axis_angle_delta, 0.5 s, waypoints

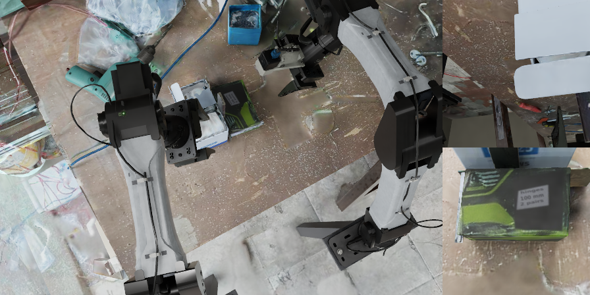R 397 -181 119, 4 63 -78, 99 -11 -4, 71. L 342 18 205, -16 -55 -82, 95 -31 3, 64. Camera 179 76 986, 16 -9 -98, -48 -88 0

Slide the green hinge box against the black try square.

right position: 0.0 -1.2 1.0; rotation: -0.71 -0.62 -0.33 2.8; gripper: 7.0
left position: -0.7 1.3 2.4; rotation: -0.32 -0.84 -0.44 6.5; gripper: 6.4
